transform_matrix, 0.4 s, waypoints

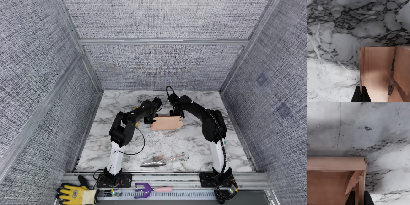R 393 -92 45, 8 2 -100, 5 -100 -2, 12. L 371 93 36, 12 2 -99, 4 -100 -1, 2. Camera -124 72 881, 64 0 -77, 0 -100 0
right matrix: 0.996 0.051 0.077 0.393 0.049 -0.999 0.022 -0.092 0.078 -0.018 -0.997 0.045; gripper: 0.012
left matrix: 0.992 0.039 0.120 0.371 0.037 -0.999 0.018 0.093 0.120 -0.013 -0.993 0.036; gripper: 0.002

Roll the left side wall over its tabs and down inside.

right matrix: 0.990 0.048 0.132 0.406 0.028 -0.988 0.151 -0.073 0.138 -0.146 -0.980 0.070; gripper: 0.000
left matrix: 0.991 0.044 0.128 0.372 0.042 -0.999 0.017 0.094 0.128 -0.011 -0.992 0.036; gripper: 0.000
